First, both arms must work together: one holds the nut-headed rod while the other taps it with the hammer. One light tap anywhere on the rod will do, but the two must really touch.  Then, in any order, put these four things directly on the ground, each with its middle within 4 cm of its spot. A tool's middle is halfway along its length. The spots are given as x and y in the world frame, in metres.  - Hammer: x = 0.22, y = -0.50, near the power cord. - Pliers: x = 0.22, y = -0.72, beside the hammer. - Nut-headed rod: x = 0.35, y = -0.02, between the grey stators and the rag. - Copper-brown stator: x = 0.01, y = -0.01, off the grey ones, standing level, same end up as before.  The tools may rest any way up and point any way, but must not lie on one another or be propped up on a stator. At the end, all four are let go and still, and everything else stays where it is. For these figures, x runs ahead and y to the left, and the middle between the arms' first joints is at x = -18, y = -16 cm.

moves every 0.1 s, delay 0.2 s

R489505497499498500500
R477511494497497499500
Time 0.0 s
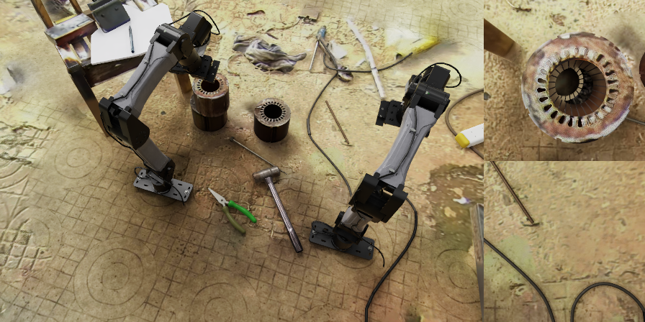C559 R608710404512590543595502469092 L466712454513589544595501470092

R465515491495495498492
R461514488496495497492
R465512487496497497495
R467514486495498497494
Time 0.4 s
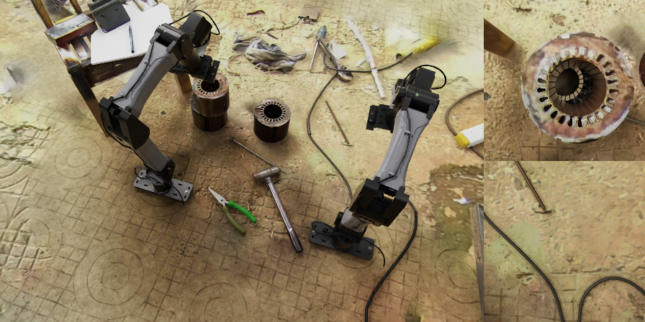C559 R599714403508592539597502477087 L466712454513589544595501470092

R467515487495499497494
R466517485494498497500
R480511487496501497500
R481510487495501497494
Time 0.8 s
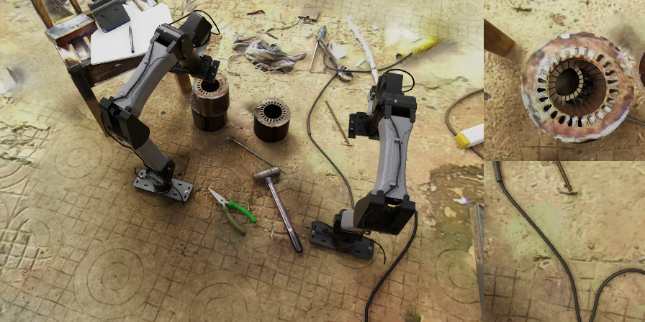C559 R586719400506594535599499486079 L466712454513589544595501470092

R477513486494500497494
R467518483492497497500
R479514484493499498500
R482513483493500497494
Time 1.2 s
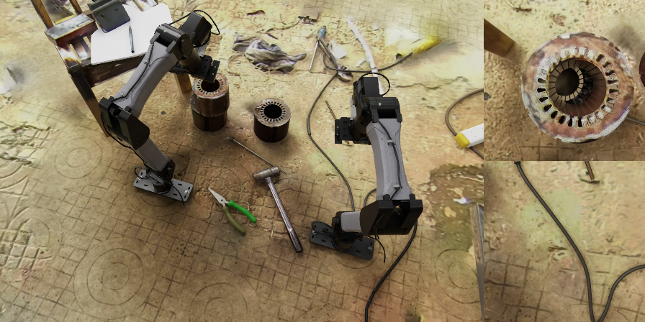C559 R575723399505595531600497493074 L466712454513589544595501470092

R479515483492500497494
R469520480490496496500
R481516484491499497500
R483517485491500496494
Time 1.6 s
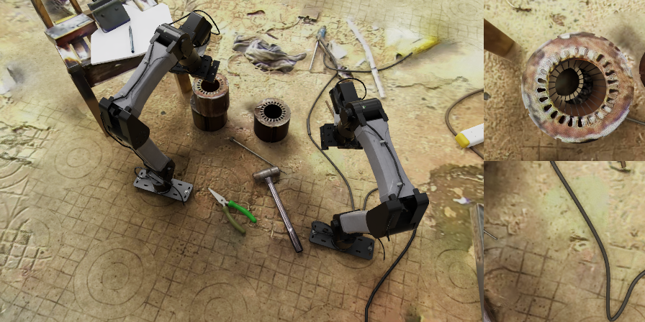C559 R565727396503596528600497501069 L466712454513589544595501470092

R480517484491499496494
R471521482490495496500
R481516485491498496500
R482516487492499497495
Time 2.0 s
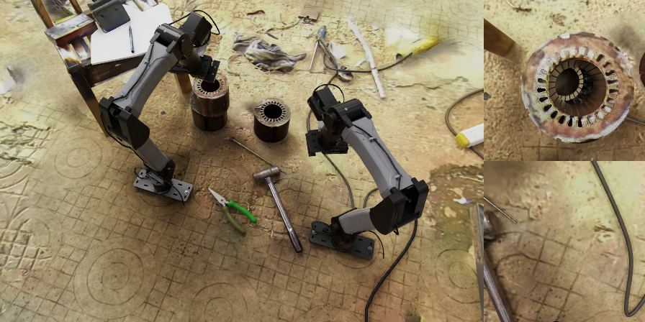C559 R555732393502598521600497508063 L466712454513589544595501470092

R477517487492497498495
R467520484491494498500
R476517488493497499500
R476518489493498500500
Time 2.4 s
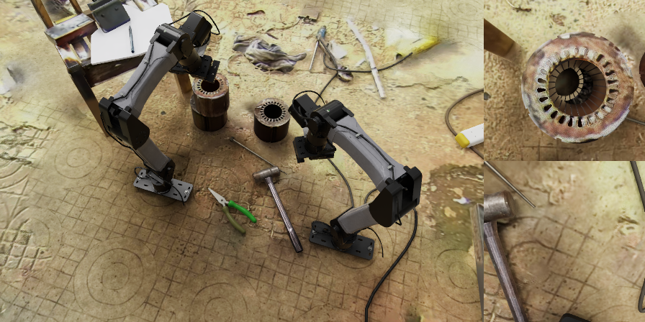C559 R546736390503599515599495515059 L466712454513589544595501470092

R474520488493497500500
R467524486492495500500
R475520488493496500500
R480522490493497500500
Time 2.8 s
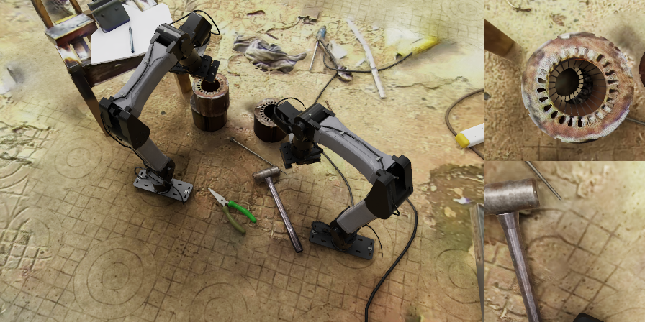C559 R537741387502599510598496522059 L466712454513589544595501470092

R482523491494498500500
R482526489493497499500
R483525490494497500500
R488517492495498500500
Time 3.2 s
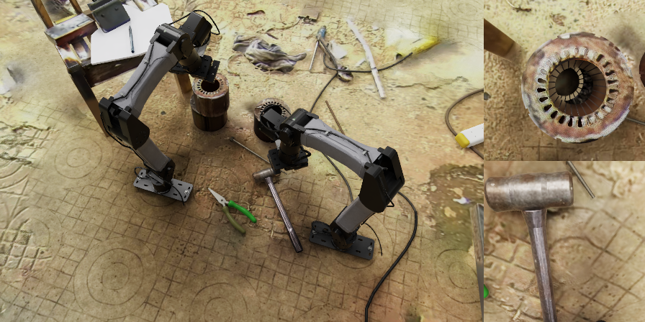C559 R530748386501600505596497527059 L466712454513589544595501470092

R493515493496499500500
R497515493496499499500
R500517493496499499500
R500516493495499499500
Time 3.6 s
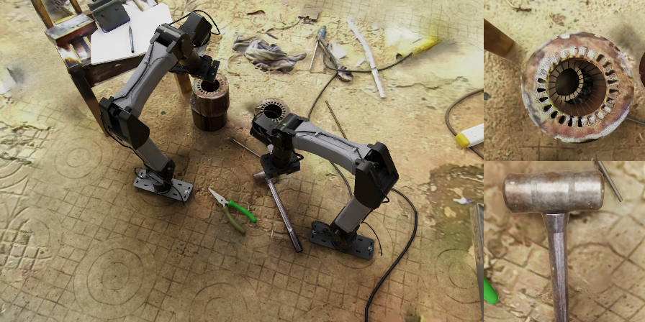C559 R525753385499600503595500530059 L466712454513589544595501470092

R500514494496498499500
R500513494496498499500
R501514494496498498500
R502512494496498498500
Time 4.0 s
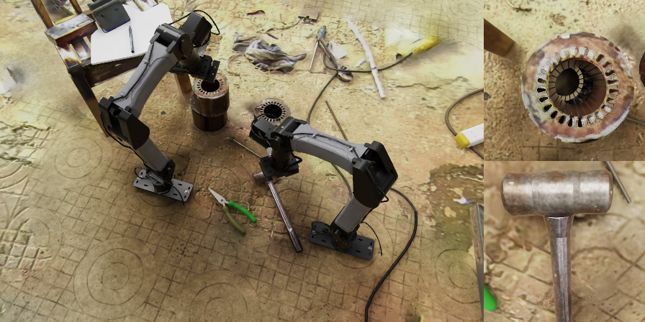C559 R524756385498600503595501530059 L466712454513589544595501470092

R502509494496498498500
R503506493496498498500
R504505493496498498500
R504505493496498497500
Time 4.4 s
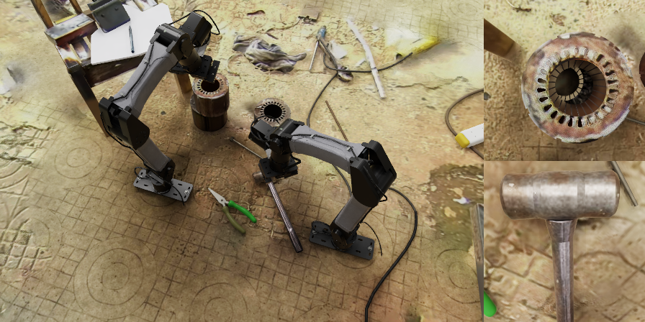C559 R524758385498600502595501531059 L466712454513589544595501470092

R505505493496498497500
R505505493496498497500
R505504493496498497500
R505504493496499497500
R505505493496499497500
R505505493496499497500
R505504493496499497500
R505504493496499497500
R505504493496499497500
R505504493496499497500
R505504493496499497500
R505504493497499497500
R505503494497499498500
R505502494498499498500
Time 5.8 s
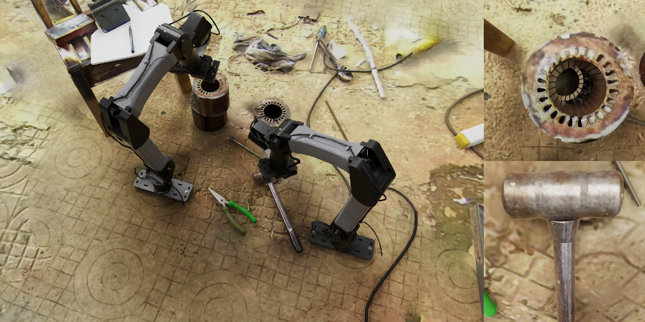C559 R524759385498600501595501531059 L466712454513589544595501470092

R504501495498499498500
R504501495
R504501496
R504501496
R504501496
R504500496
R504501496
R505509494
R505518493498498498500
R504529493499498499500
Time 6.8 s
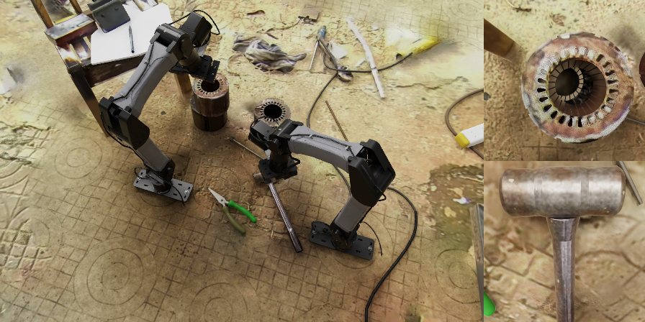C559 R524760384499600500595501532059 L466712454513589544595501470092

R499534497501497501500
R495535500502497502500
R492531503503497503500
R490525506503498504500
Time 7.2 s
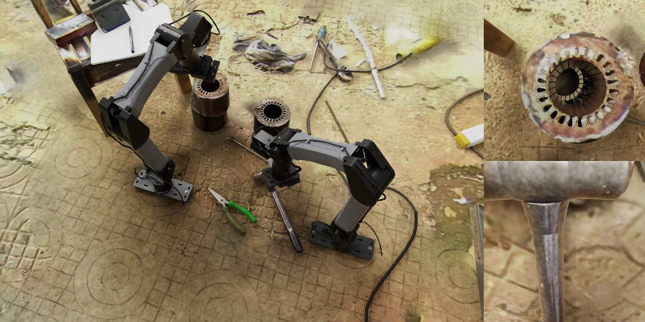C559 R528769381503600496594498533059 L466712454513589544595501470092

R490516506503499504500
R491513506503499504500
R493512505503499504500
R495512503502499503500
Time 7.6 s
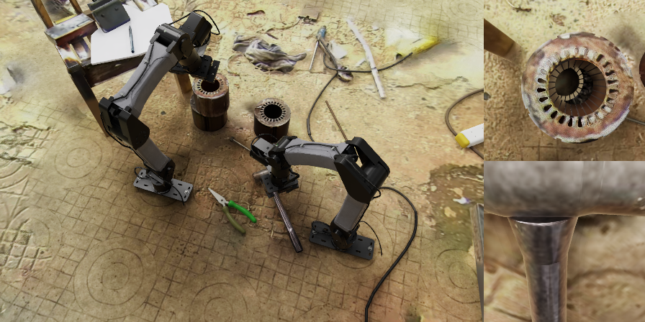C559 R527777380503600496594498534059 L466712454513589544595501470092

R495511503
R495509504
R495509504
R496509503
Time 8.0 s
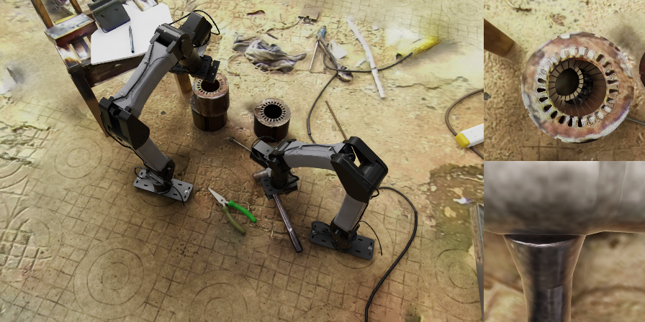C559 R527780381502600497594499535059 L466712454513589544595501470092

R496510502
R497507502
R496504502
R496501503
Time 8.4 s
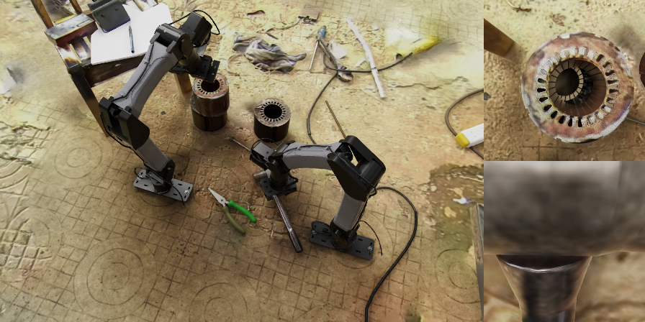C559 R527783381501600497594499535059 L466712454513589544595501470092

R497501503
R497501502
R497501502
R498501502
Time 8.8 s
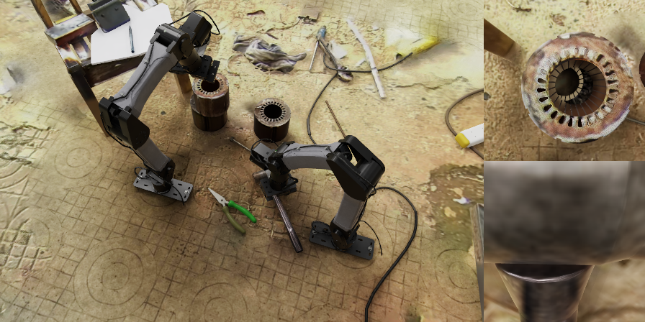C559 R526784381501600498594500535059 L466712454513589544595501470092

R498501502
R498501502
R498501502
R498501502
R498500501
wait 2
R498500501501500500460
R498500501501500501460
R498500501501500501461
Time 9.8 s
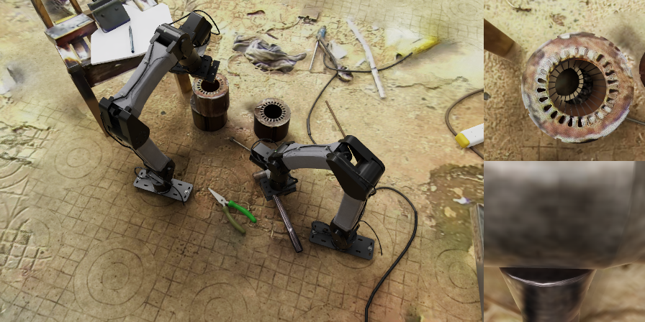C559 R526784381501600498594500535049 L466712454513589544595501470092

R501498501501500499476
R501498501501501499477
R500498500500501500477
R500489501 L509506495499506503493
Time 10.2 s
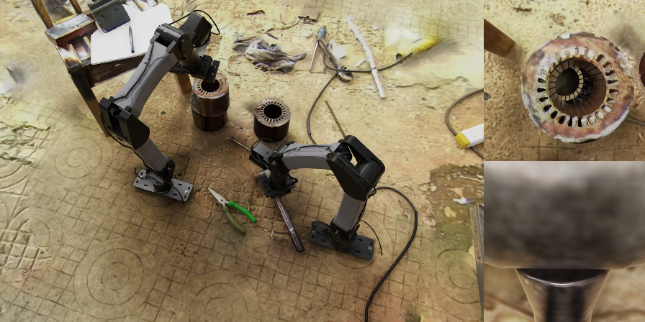C559 R525784381500600498594501535025 L466712454513589544595501470092

R499481502 L517512490499513506493
R500466502 L524517486498519509489
R500452502 L525519486499522512493
R498438503 L522516490500521511490
R492428507504501503490 L518515493500519511493
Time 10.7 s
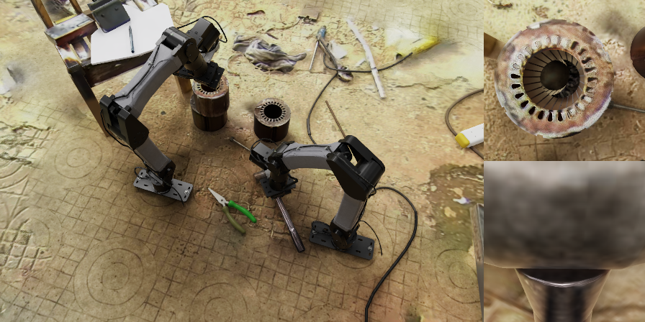C559 R526783381500600497594501535025 L470714451514590540592503460083

R490427509506501506490 L513513496501516510500
R495426512506502506490 L513512496501516510494
R501427512505503505490 L513512496501517510495
R506428512504503503490 L513512496501517510500
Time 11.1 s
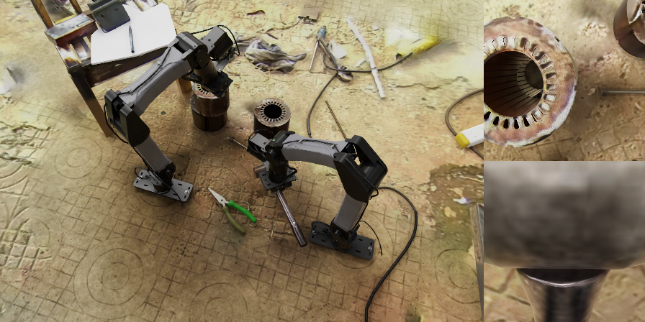C559 R525771381504600494593499536025 L478719446515592535580510441072

R512434522504504504490 L512512496501518509494
R516441531505504504490 L512512495500518509494
R519449536505503503490 L512512495500518509500
R519458538504502502490 L513512494500518509494
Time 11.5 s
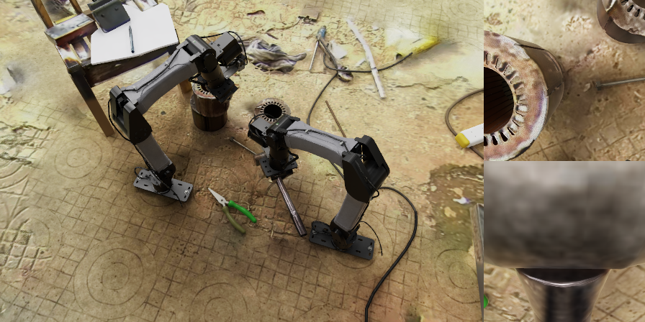C559 R526758386502600494595500532025 L482722443514594532568514428064

R518467540504501501490 L513512494500518508494
R517472542504501501490 L513512494500518508500
R520475542505501502490 L513513494499519508495
R522474542506501502490 L513515493499519508495
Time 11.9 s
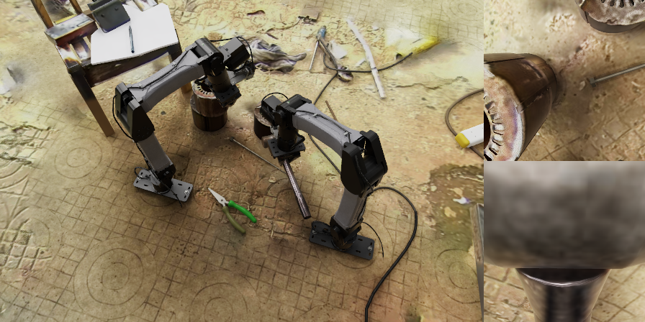C559 R532753398502600493596500527025 L486725441514595529553518417057

R523474541507501502490 L513515493499519507500
R527476538507501502490 L513515492498520507494
R532478534507501502490 L513515492498520507494
R535480530507501502490 L514516492498520507500
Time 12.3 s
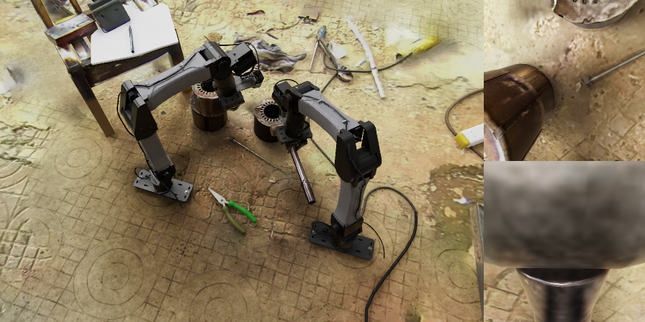C559 R539754411501600492597501523025 L490728439513596527537520409051

R538482525508501502490 L514517490497520506494
R538484521509501502490 L513517490497520505495
R538486518510501501490 L513518490496520505500
R540490509509501501490 L513518490496520505494
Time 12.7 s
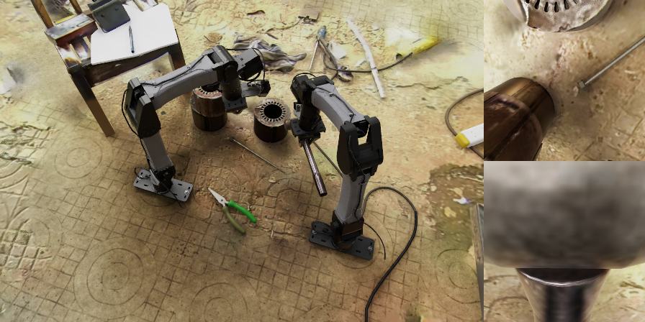C559 R551756417500600490598501518025 L494732438512596524519522404043

R542491502508501500490 L513520490496521505494
R543489500509501500490 L512520489496521505500
R542484500511500500490 L512522489496522505500
R542480501513500500490 L512523490496523505500
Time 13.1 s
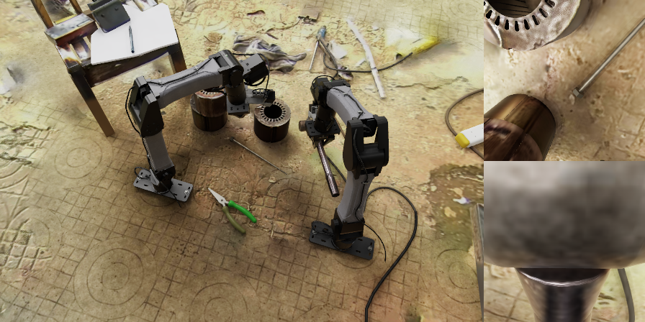C559 R564763418499599488599502514025 L497736436512597520501520402037

R537476503514500499490 L511522491496521504500
R536477503513500499490 L511526490496523504500
R535479503512499498490 L511528490496525504500
R526478504511499498490 L509524491496520504500
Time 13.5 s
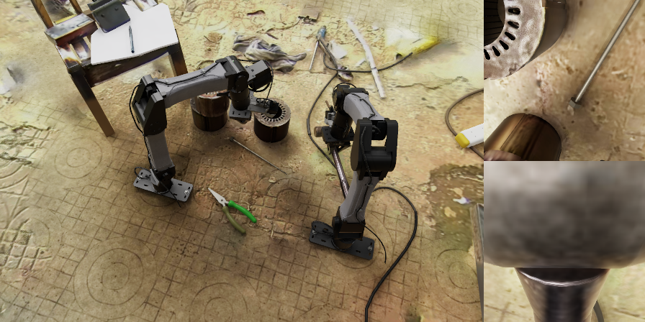C559 R577767415497599488599504510025 L500742434511598516482518403037

R522476504511499498490 L507525492496520503500
R517474506511498497490 L506525493496520503500
R516474506511498497490 L504526492495520503500
R511473506511498497490 L504519493496515502500
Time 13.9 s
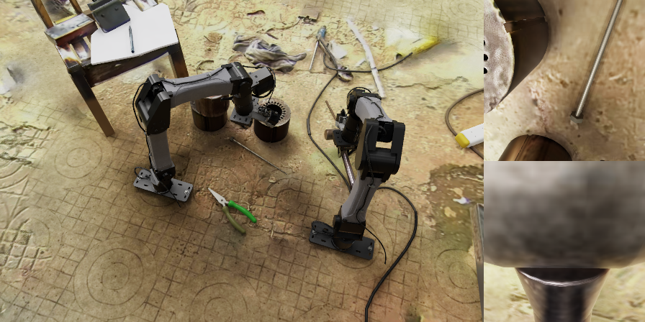C559 R585770414497599489600504509025 L502749433511599513464516408037

R509471506510500497490 L503517494496513502500
R506470507510500497490 L502515495496511502500
R505469507510500497490 L500516494496510502500
R505469507510500497490 L499517494496510502500
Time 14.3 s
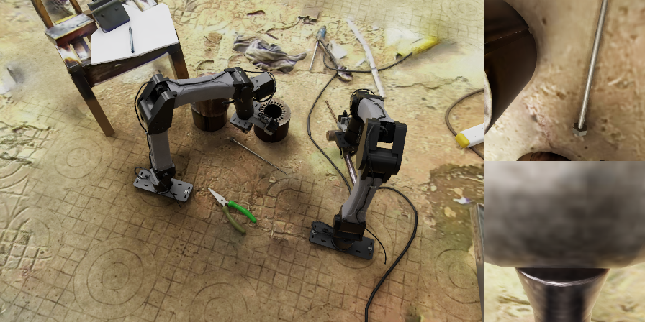C559 R587771414497599489599505510025 L504753432511599510452515414037

R505469507510500497490 L499516494496509502500
R505469507510500497490 L499515494496509502500
R505469507510500497490 L500515494496509502500
R505471507510500497490 L499513494495507503500
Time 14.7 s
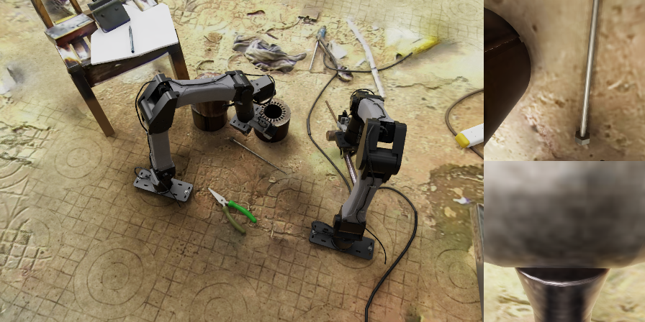C559 R587771414497599489599505511025 L504757432512599509445514418037

R504474506508501497490 L498510494496505503500
R504475506508501498490 L498508494496503502500
R504476506508501498490 L498506495496502502500
R504476506508501498490 L497506495496502502500
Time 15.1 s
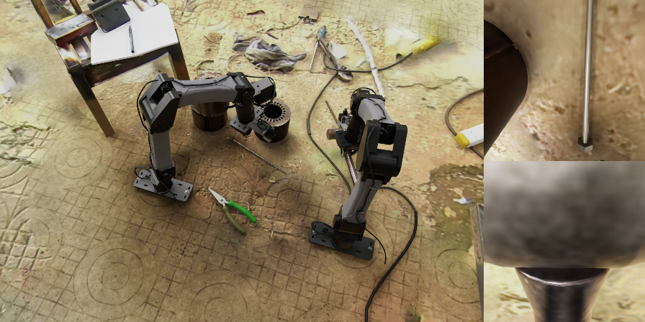C559 R587769414497600491599504511025 L504759432512599508441513421037

R504476506508501497490 L497506494496502502500
R504476506508501497490 L497506494496502502500
R504476506508501497490 L496506494496501502500
R504476506508501498490 L496506494496501502500
R504476506508501498490 L496506494496501502500
R504477505507501498490 L496505494496501502500
R503480505506501498490 L496505494496501502500
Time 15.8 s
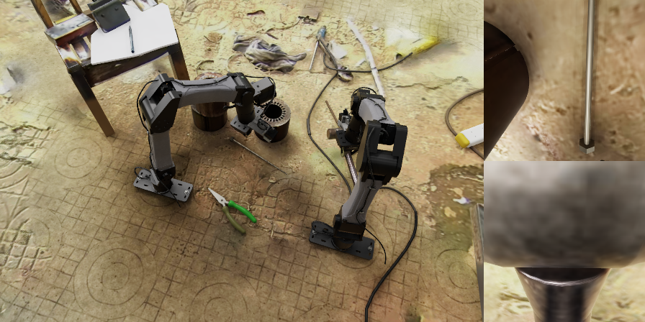C559 R588769414497600493599504511025 L505759432512599508440514421037

R503482505505500498490 L496505494496501502500
R503482505505500498490 L496505494496501502500
R503482505505500498490 L496505494496501502500
R503481505505500498490 L496505495496501502500
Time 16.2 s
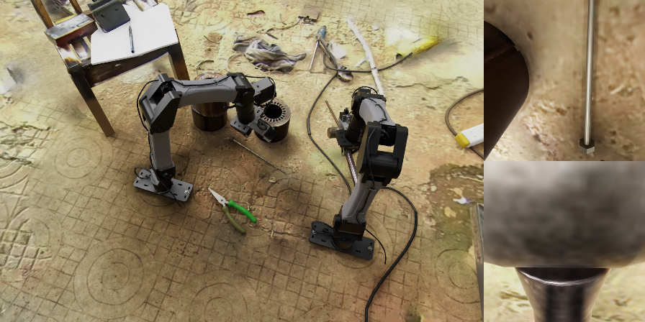C559 R588768414497600494599503511025 L505759432512599508440514421037

R503481505505501498490 L497504497497501502500
R503482505505501498490 L497503498498501502500
R503483505505500498490 L497503499
R503484505505500498490 L497502499
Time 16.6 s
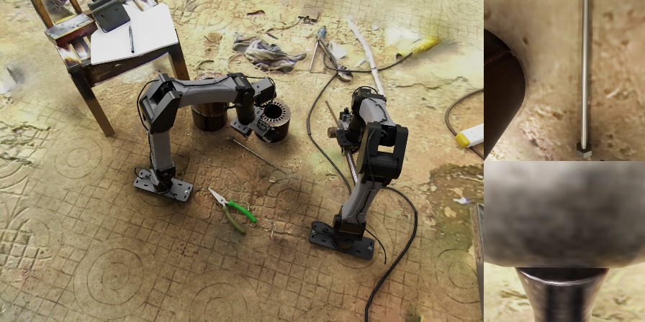C559 R588767414498600494599503511025 L505759431512599506440512421037

R503484505505501498490 L497502499
R503484505505500498490 L497502499
R503485505505501498490 L497502499
R503485505504501498490 L497502499
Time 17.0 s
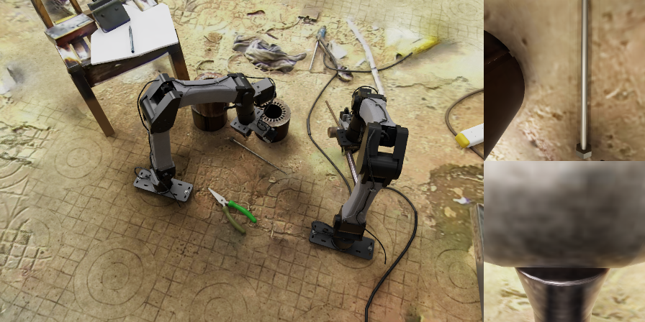C559 R588767414498600494599503511025 L505760431512599506439512421037

R502485505504500499490 L497502499
R503486505504500499490 L497500499
R502486505504500499490 L497500499
R502486505504501499490 L497499499
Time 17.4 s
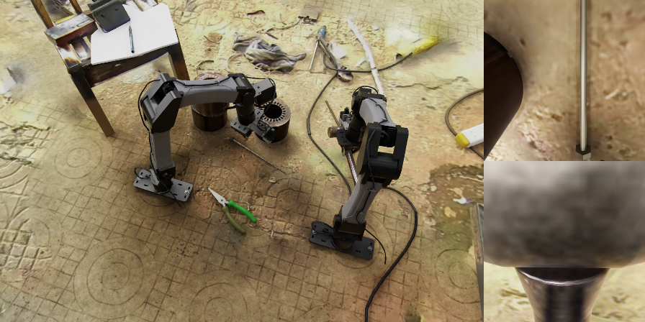C559 R588767414498600494599503511025 L505760431512599505439511421037

R502485506504501499490 L496508499
R502486505504501499490 L496517499499498501500
R502486505504501499490 L496530499499497501500
R502486506505501499490 L501536501500496499500
R502486506505501498490 L505536503501496497500
R503486506505501498490 L508531504502496495500
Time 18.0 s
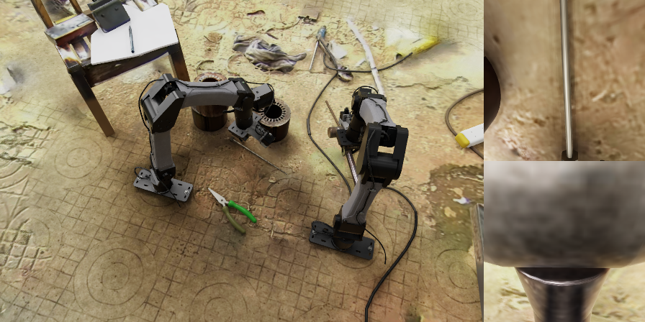C559 R588767414498600494599503511025 L501766429507600503439507421037

R503486506505501499490 L511524505503496494500
R502486506505501499490 L512514506503496494500
R502486506505501499490 L511511506503497495500
R502486506505501499490 L510510505502497496500
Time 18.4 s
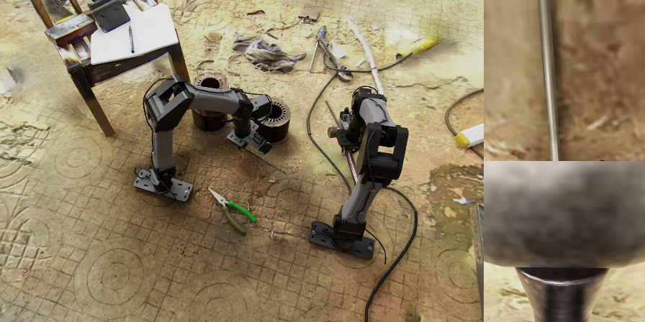C559 R588767414498600494599503511025 L500777428507600502440506420037

R502486506505501499490 L507512503502497497500
R502486506505501499490 L506511503501497497500
R502486506504501499490 L505509503502497497500
R502489505503501499490 L506508503502498497500
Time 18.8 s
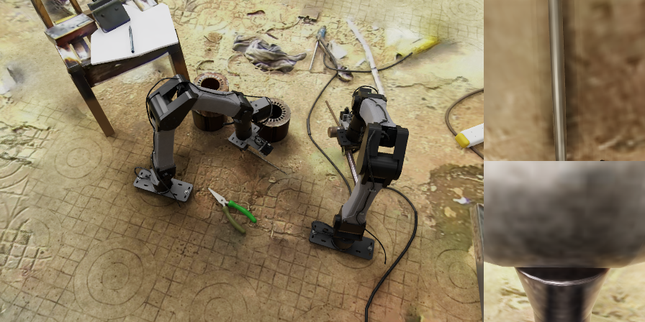C559 R588766414498600495599503511025 L501781429508600503440507420037

R502494504 L506509503501498497500
R502497503 L506509503501498498500
R502498502 L505506502501498498500
R502498503 L504505502501498498500
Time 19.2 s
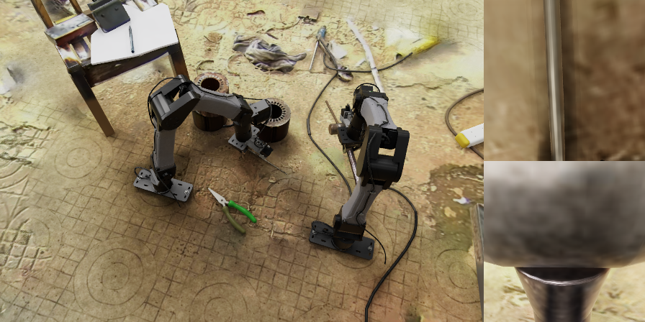C559 R588764415498600497599502511025 L501783429509600503441508420037

R502498503 L504505502501498498500
R501498503 L504505502501498498500
R501498503 L504505502501498498500
R501498503 L504505502501498498500
R501498503 L504505502501498498500
R501498503 L504505502501498498500
R501498503 L504504502501498498500
R501498503 L504502502501498498500
R501498503 L504502502501498498463
R501499502 L504502502501498498463
L504501502501498498485
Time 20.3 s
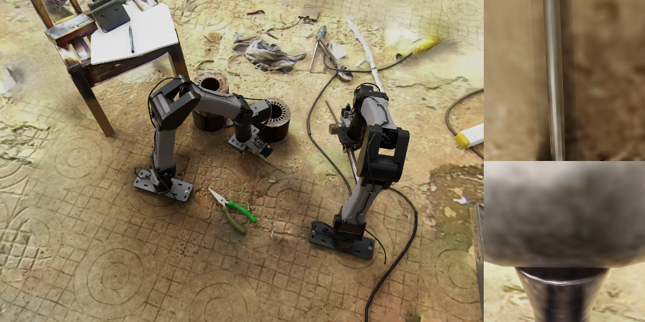C559 R588763415499600498599502511025 L502783429509600503441508420026

L503501501501498499493
L502502501501498499493
L502502501501498499493
L502493501
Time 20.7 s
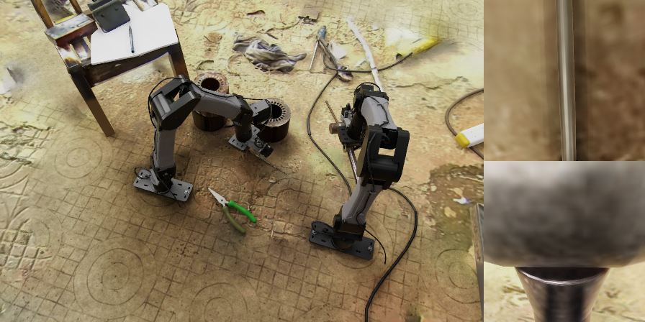C559 R588763415499600498599501511025 L502783429510599503441508420008

L502484501
L505469501
L507454501
L514446500500490498493
L517444498499483499493
L518451495498476500493
L517461492497473502493
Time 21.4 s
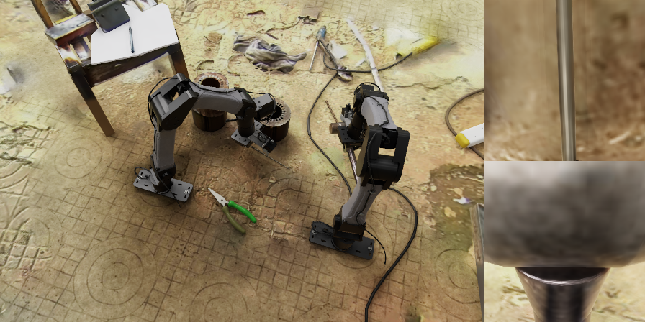C559 R589763415499600498599501511025 L505775431509600503444508417008

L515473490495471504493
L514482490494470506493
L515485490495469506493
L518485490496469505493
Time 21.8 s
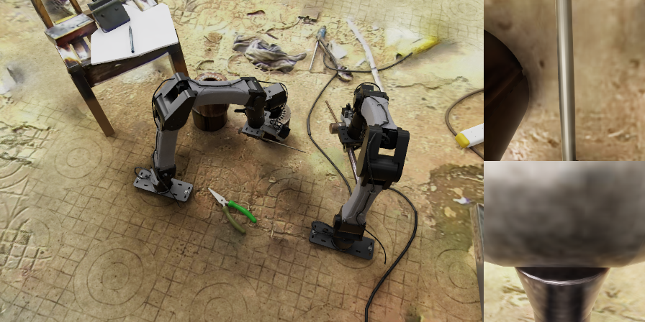C559 R589763415499600498599501511025 L513764430509600503465506407008

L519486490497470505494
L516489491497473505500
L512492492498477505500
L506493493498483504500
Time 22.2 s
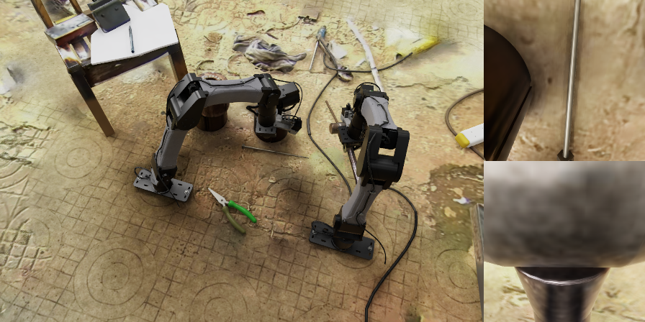C559 R589763415499600498599501511025 L520761428506600501491502400000

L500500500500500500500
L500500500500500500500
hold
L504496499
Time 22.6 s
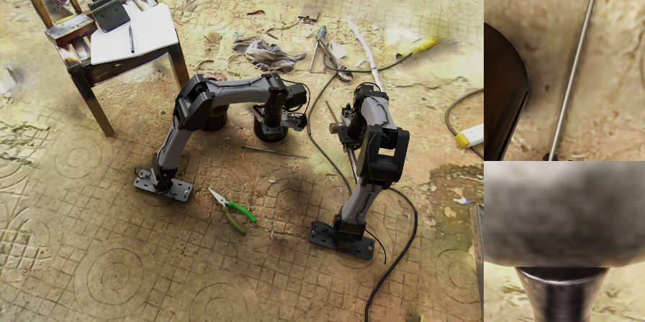C559 R589763415499600498599501511025 L523762427502600500504500400000

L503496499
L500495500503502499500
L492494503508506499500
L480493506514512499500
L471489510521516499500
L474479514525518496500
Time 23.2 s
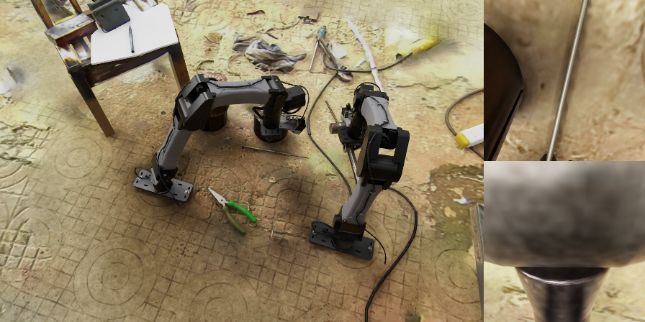C559 R589763415499600498599501511025 L520764426500600500502500400000

L486475515523516494500
L498479515518511494500
L504484514513506495500
L506486511510504496500
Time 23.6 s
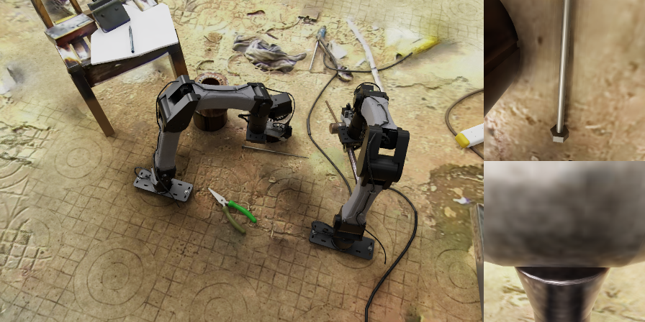C559 R589763415499600498599501511025 L510764427499599513487513402000

L505486508508502496500
L504486507508502497500
L503486506507502497500
L503486506507502497500
